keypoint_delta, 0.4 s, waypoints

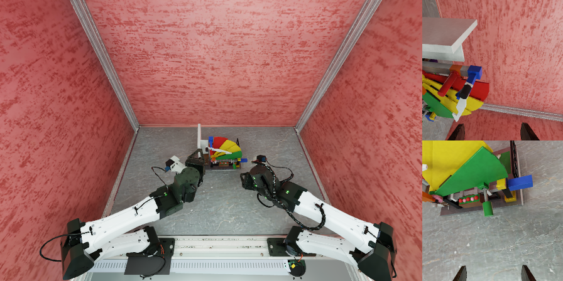R 169 699 377, -28 66 70, 94 35 4, 50. L -38 575 402, 21 14 97, 3 -99 14, 49. Camera 892, 1 77 64, 100 -1 0

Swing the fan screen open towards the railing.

done
